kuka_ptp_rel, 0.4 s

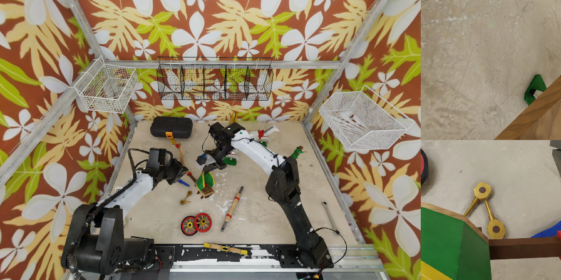R joints 38 138 134 -82 -47 -89, 299 88 138, -42 59 -68, 79 61 4, 5. L joints -7 81 44 -15 30 -56, 333 181 95, 46 -55 -70, 44 -54 72, 12. Camera -50 65 799, 63 0 -78, 0 -100 0

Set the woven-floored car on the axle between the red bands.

R: PTP_REL {A1 -0.03, A2 0.28, A3 0.56, A4 -0.76, A5 0.03, A6 0.08}
R: GRIP(0.0)
L: PTP_REL {A1 0.10, A2 0.10, A3 0.07, A4 -0.44, A5 -0.30, A6 -0.38}
L: GRIP(36.2)
